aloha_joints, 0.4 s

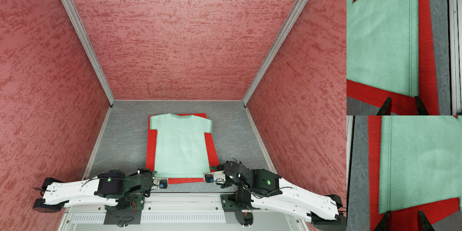R joints 67 32 37 -54 12 -37, 110 -141 160, 44 51 -74, 85 2 52, 31. L joints -84 33 39 -60 -24 22, 88 142 163, 46 -49 -74, -85 -1 -52, 31. Camera -118 62 887, 63 -1 -78, -1 -100 1
[-1.465, 0.582, 0.688, -1.046, -0.425, 0.380, 0.33, 1.170, 0.555, 0.650, -0.940, 0.206, -0.652, 0.33]

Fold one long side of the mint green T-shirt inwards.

[-1.199, 0.625, 0.840, -1.183, -0.095, 0.446, 0.35, 0.892, 0.675, 0.843, -1.142, -0.126, -0.716, 0.34]
